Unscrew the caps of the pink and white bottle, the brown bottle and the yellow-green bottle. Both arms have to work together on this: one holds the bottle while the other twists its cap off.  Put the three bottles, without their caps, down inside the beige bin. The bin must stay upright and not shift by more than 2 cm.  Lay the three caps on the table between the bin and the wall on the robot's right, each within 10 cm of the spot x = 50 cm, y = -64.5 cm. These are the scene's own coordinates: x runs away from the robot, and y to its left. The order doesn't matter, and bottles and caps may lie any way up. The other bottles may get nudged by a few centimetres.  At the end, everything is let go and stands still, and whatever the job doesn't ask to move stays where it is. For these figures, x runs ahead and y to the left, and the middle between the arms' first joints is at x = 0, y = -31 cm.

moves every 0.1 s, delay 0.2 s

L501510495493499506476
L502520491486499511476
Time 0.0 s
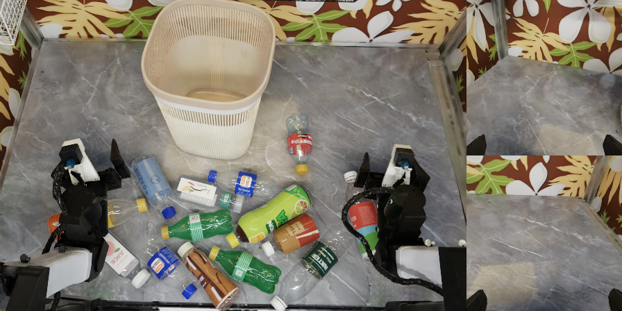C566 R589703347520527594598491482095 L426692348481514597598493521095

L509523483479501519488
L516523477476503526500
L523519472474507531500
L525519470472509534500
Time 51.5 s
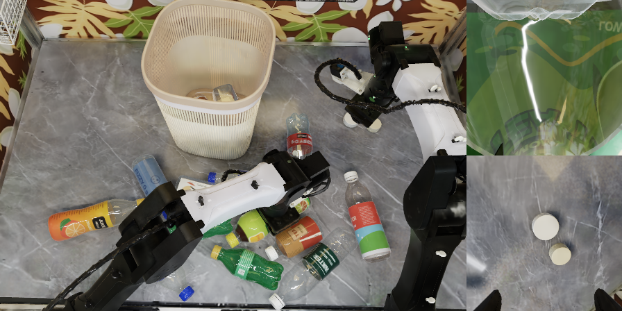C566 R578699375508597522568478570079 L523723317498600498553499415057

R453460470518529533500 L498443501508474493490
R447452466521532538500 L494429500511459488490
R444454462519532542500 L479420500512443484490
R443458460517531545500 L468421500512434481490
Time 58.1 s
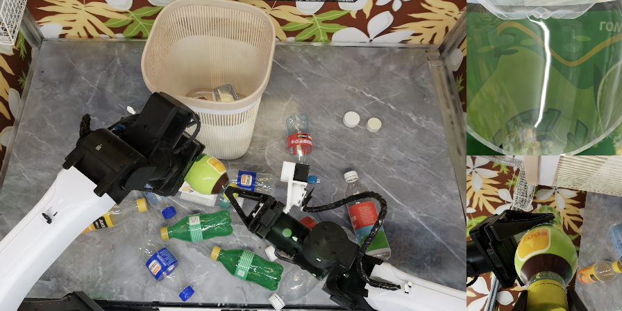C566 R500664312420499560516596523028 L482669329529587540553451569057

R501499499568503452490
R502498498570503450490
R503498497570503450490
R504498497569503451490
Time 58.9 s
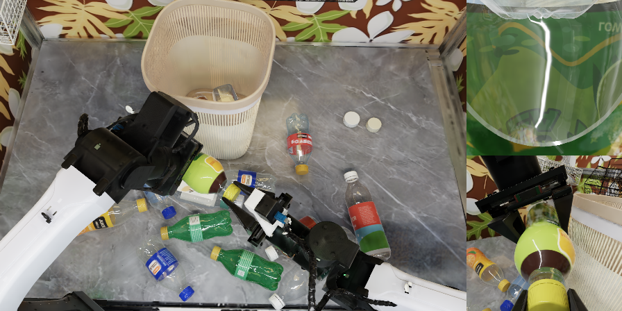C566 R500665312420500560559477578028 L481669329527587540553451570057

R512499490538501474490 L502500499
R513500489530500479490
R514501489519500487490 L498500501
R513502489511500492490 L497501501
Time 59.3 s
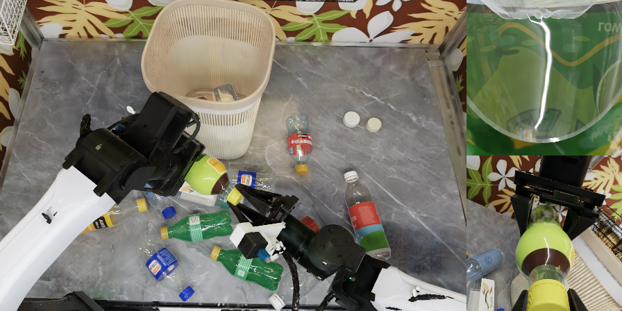C566 R502664311420499560544431558028 L482669329530587539553451569057

R511504491505500496490 L498501501
R508512493500500496490 L498499501
R504519495497500495490 L498498501
R503520496497500495490 L499498501
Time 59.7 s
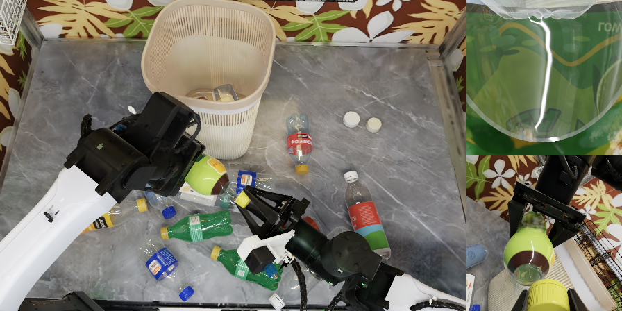C566 R506659309420493560539419543028 L482669329529587539553451569057

R502519496496500495490 L499498501
R502519496496500495490 L499498501
R502518496496500495490 L500498500
R501517497497500495490 L500498500
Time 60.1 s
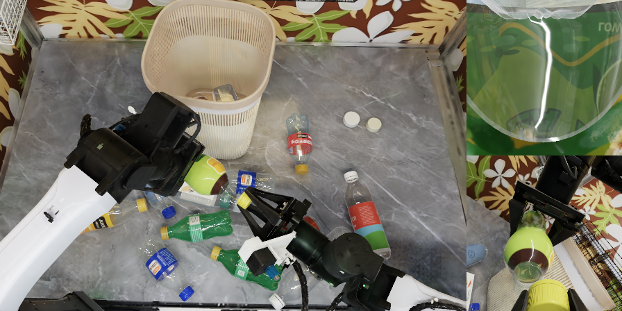C566 R506660308420493560539418543028 L482669329528587539553452570057

R501512500498500497490 L500498500
R501507501 L500498500
R501502501 L500498500
hold
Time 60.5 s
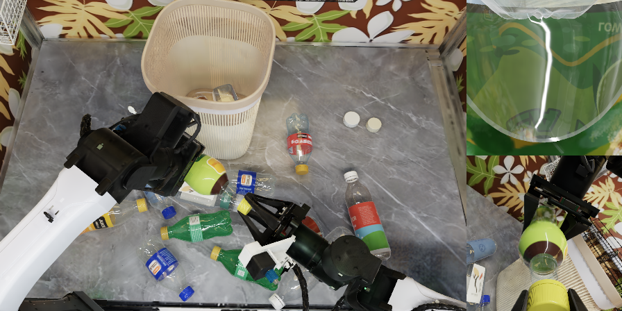C566 R506664307419498559535418545028 L482669329528587539553452570057

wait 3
R503508499496500498490 L496492501506508507490
R505516496492499496490 L492485502511515514490
R512522497486499495490 L493468504519525520490
R516524500481499495490 L496453505526532524490
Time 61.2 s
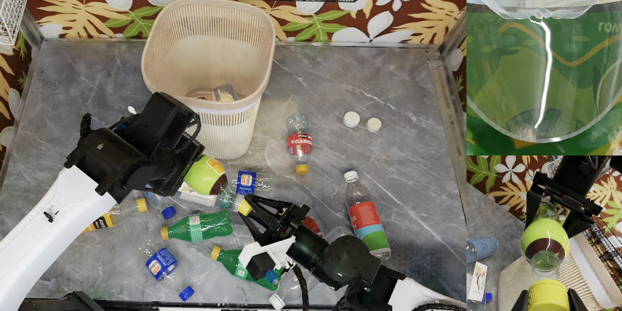C566 R507665307419500559534418546028 L481669329527588540556452567057

R524526512475504496490 L498443508530540530490
R527529520470506497490 L498441511532544536490
R531526529468510498490 L500441519534548543490
R532518533467513501490 L505444525534550548490
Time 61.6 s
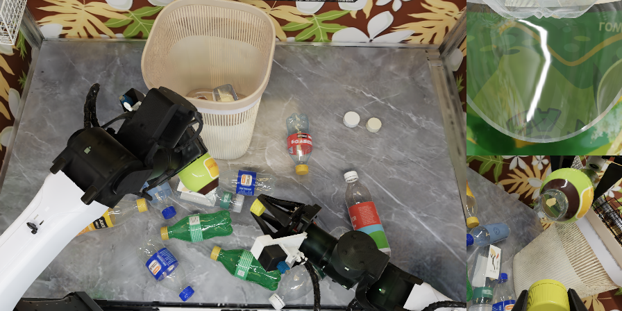C566 R512669308421509561534424556028 L481658330524583551579453539057

R532513534468515503490 L510451534533551554490
R531516535467516503490 L514456539532551556490
R533521536467518503490 L517461545531551558490
R534521536467519504490 L519464549531550558490
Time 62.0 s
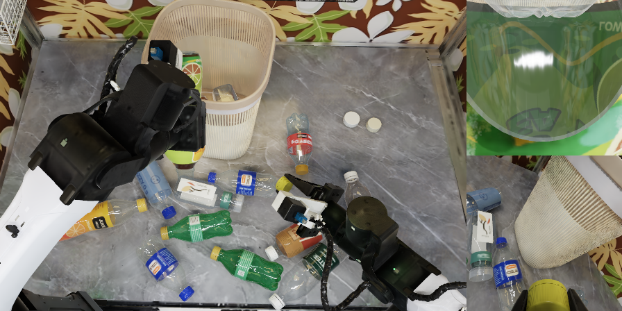C566 R527677322435532569547446569028 L484636338523569568597490477057

R535520535469520505490 L520473556529546552490
R535518536470521505490 L522480560527542546490
R535519536471523505490 L525496562519534530490
R536519536472524505490 L528507563513528516490
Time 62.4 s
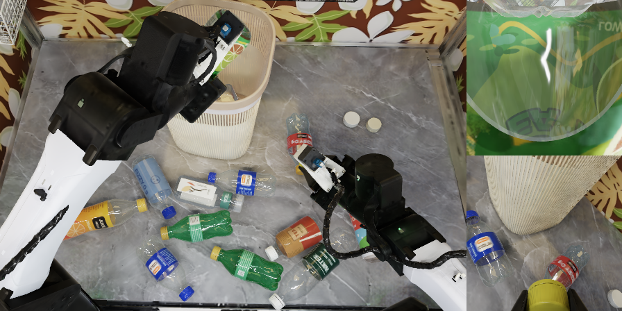C566 R540684336452553570566469568028 L489626353524561576566547442057

R537520534474525505490 L523526558503519502490
R540520534475526504490 L518536554495511493490
R541521534476527502490 L514542545489505487490
R542521535476527501490 L513545539486501484490
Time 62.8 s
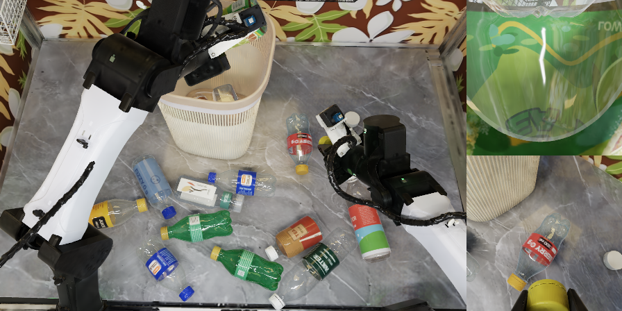C566 R551689348466568565582487556028 L493632369528561574542562433057

R542522533477527500490 L511548530484498483490
R543522531478528499490 L510548525482496483490
R543523528479527498490 L509550520482495485490
R542523526480527497490 L509555517481495487490
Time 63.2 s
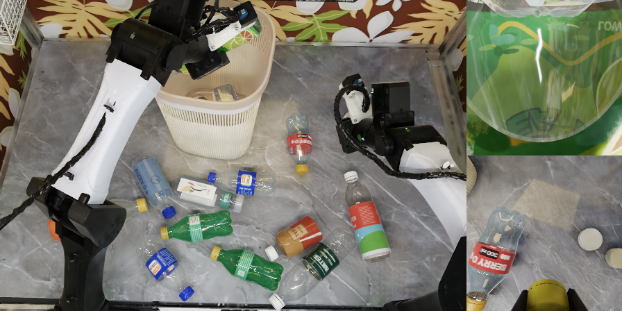C566 R565696364484582555595499530028 L493652382532572562547544424057

R542524524481527496490 L508557512481496490490
R541524522482526496490 L508559508481496492490
R539524521483525495490 L507561504482497494490
R538523519484524495490 L506561501483497495490
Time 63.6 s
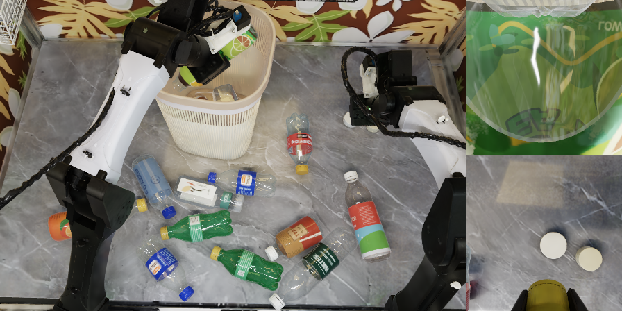C566 R576701375497589545600500507028 L493666387535578551554528421057

R534522517486521495490 L505556499485498496490
R530521514487519495490 L505550501488498496490
R525519510489516496490 L505541501491498496490
R521518507491513497490 L504536501493499496490
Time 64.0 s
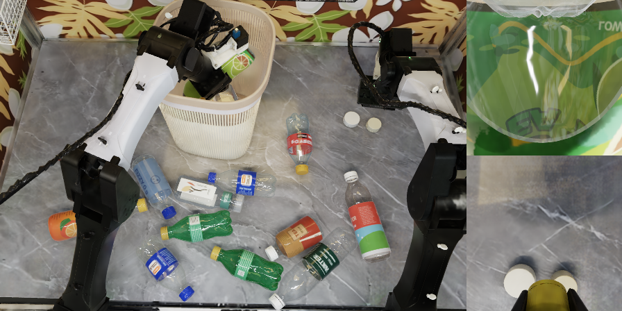C566 R587708388511593534598496481028 L493686386533587536558512419057

R516519506493510497490 L504529501494499496490
R513520508496507498490 L504524501495499496490
R510523503496505498490 L504518503497499496490
R507526497495503499490 L504515503497500496490
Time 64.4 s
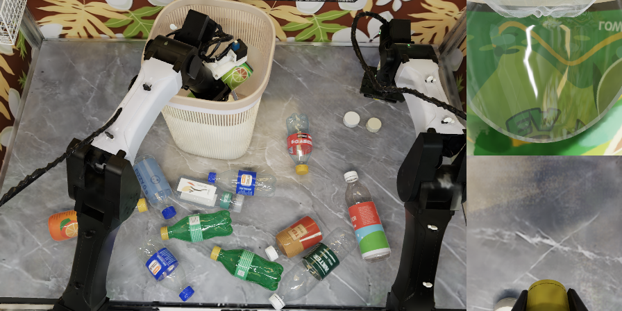C566 R592712395517594530595493470028 L493695384532590530559506419057

R507523495496502499490 L504510503498500496490
R506523494496502499490 L504508503498500496490
R506523492495501499490 L504509503498500497490
R506520492495501499490 L504509503498500497490
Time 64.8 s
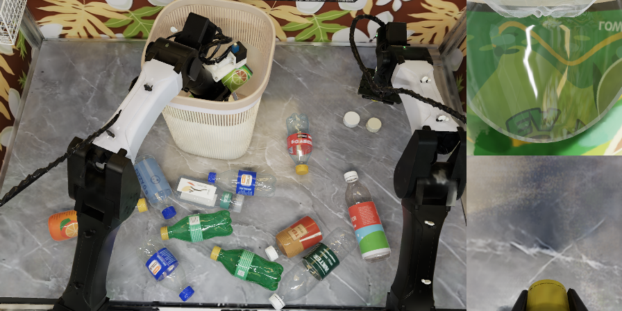C566 R593717396517594528594492468028 L493697384532590529559505420057

R506517493495501499490 L503508503499500497490
R506515493495501499490 L502504502
R505514493495501499490 L502499501500500498527
R505513493495501499490 L501498500500500499527
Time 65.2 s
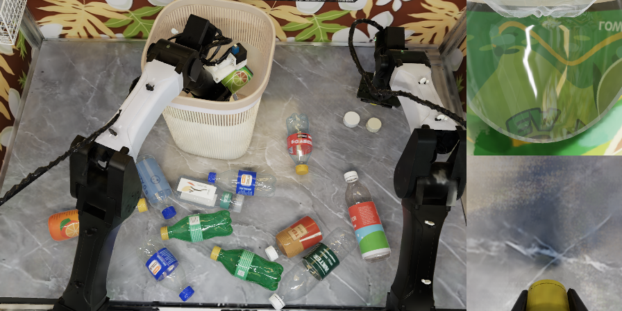C566 R593719395517595527594492468028 L494699385534590528559503420057

R505513493496501499490 L501497500500500500523
R505511494496501499490 L500496500
R504507495497501499490 L500496500
R502503497 L500497500
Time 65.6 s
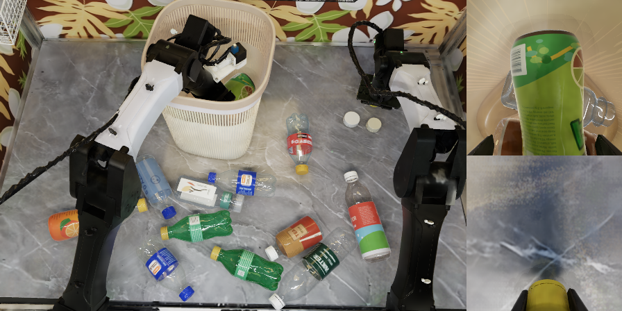C566 R594722395518595526594491467028 L494699385535589528559502420082

R500500497 L500498499
R499498498
R499498499
R499498499 L499501498
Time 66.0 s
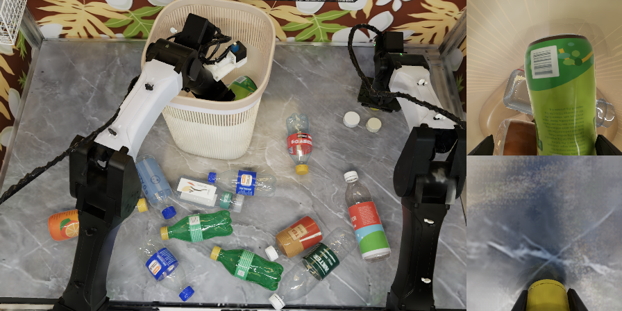C566 R595723394519595524594490467028 L494698385536589529559502420082

R499497500 L499502498
R499497501
R499497501
R499497501
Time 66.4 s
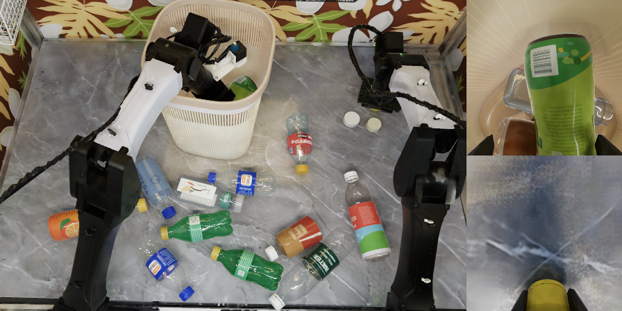C566 R595724393519596523594489467028 L494698385535589528559502420082

R499497502
R499497502
R499497502
R499498502501499500522 L499495500499497500500
R500498502501499500522 L499489500499494499500
R500498502501500500519 L500476503500489496500
R500498501 L501465506501487494500
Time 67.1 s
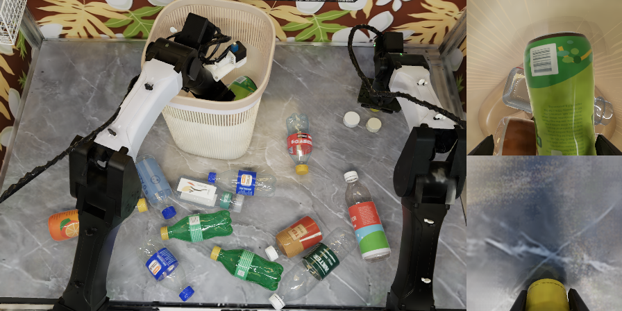C566 R595724393519596523594489467039 L494698385535589528560501420082

R499493498499499500500 L502449508504484491500
R499489495497500500500 L502438509506482489500
R500478498499499500500 L498434501506481488500
R501473500501498499500 L494429495507481487500
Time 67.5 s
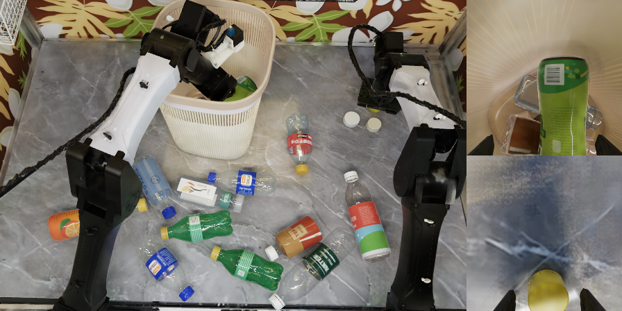C566 R595723393519596522594489467049 L495687387537586535570499428082

R500467497504497498500 L489424486508482487500
R498458494507496498500 L486413481510484487500
R499445484510498499500 L482409473513488489500
R499435479513500500500 L478413468513491491500
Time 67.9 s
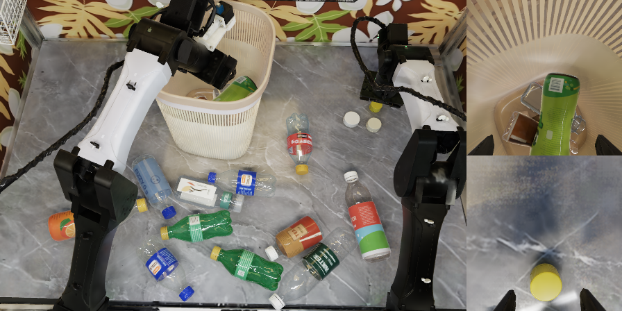C566 R595717394519595524594489467049 L493672387538581544581494441082

R500444481513501501500 L469425457512494495500
R502459486511501501500 L462434451512496498500
R501480494507501501500 L452452446511496502500
R500495498503501501500 L445462448512496504500
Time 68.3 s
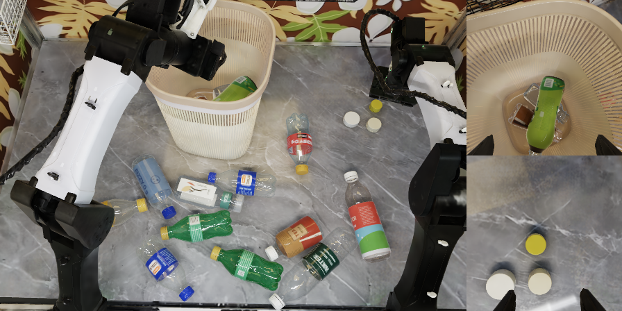C566 R594699387519592533594492467049 L487649376541573555584493447082

L442482456512495509500
L445495467514495512500
L452512478512495514500
L457522486510494514500
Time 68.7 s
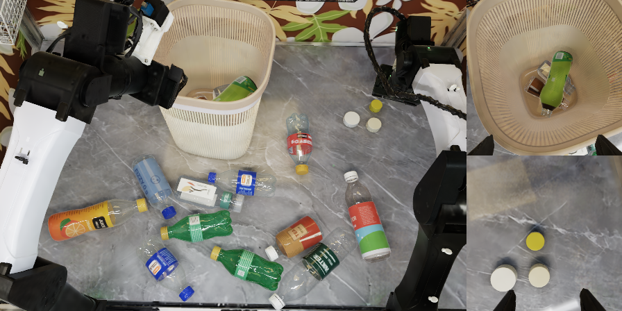C566 R594697385520592535594493467049 L470643358534573560587499451082

L468518494508495511500
R500498500 L477512497507497508500
R500496501 L487497502508498505500
R500495500 L492490503509499502500
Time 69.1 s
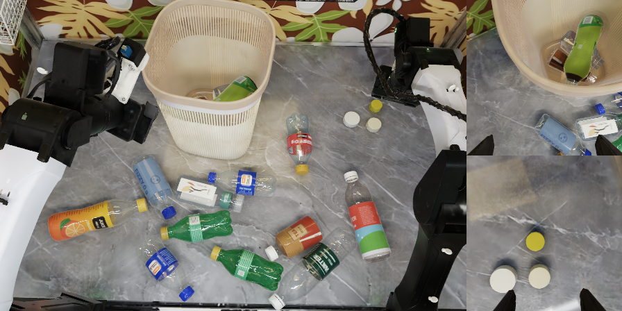C566 R594698385520592535594493466049 L457654350521577561589511456082

R500495500 L495485504509500501500
R500496500 L496485503508500500500
L497486503507500500500
L497487503507500500500
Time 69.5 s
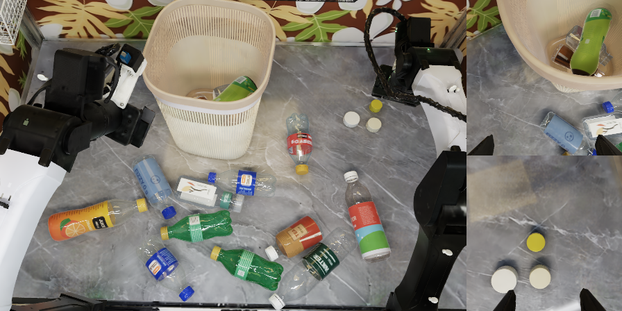C566 R594697386519591537594494466049 L456656350519576562589514456082

R500502500 L497488502506500500500
R500502500 L498492501504500500500
L499497501
hold
